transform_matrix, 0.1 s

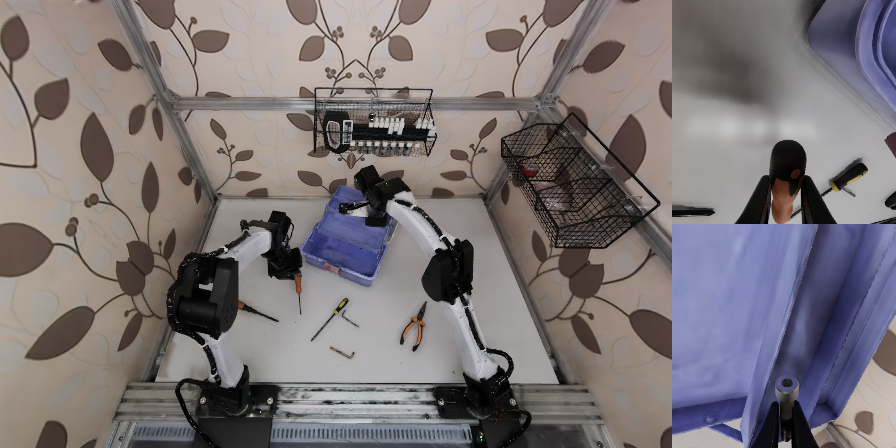R 516 -75 148, 48 -7 -87, 87 -9 49, 8. L 336 181 73, 4 -29 -96, 21 -93 29, 21. Camera -127 45 885, 64 1 -77, 1 -100 -1
right matrix: 0.107 0.870 0.481 0.516 0.994 -0.086 -0.066 -0.075 -0.016 0.485 -0.874 0.148; gripper: 0.008
left matrix: 0.978 0.207 0.038 0.336 0.209 -0.933 -0.292 0.181 -0.025 0.294 -0.956 0.073; gripper: 0.021

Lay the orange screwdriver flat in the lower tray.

right matrix: 0.125 0.851 0.510 0.523 0.992 -0.101 -0.074 -0.081 -0.011 0.516 -0.857 0.153; gripper: 0.001
left matrix: 0.980 0.196 0.047 0.338 0.200 -0.933 -0.297 0.180 -0.015 0.301 -0.954 0.075; gripper: 0.014
